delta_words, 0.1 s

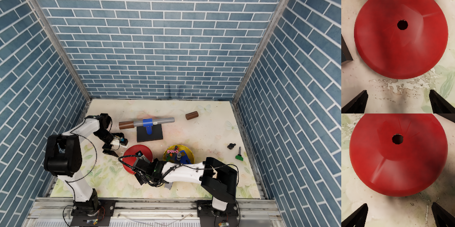R -115 842 280, -32 86 39, 77 0 63, 90. L -280 832 397, 44 88 -16, -29 -3 -96, 85. Camera 899, 1 78 63, 100 -2 0

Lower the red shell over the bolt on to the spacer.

R open 1 L right 4 down 6 near 2 cw 2 tipright 3 open 1
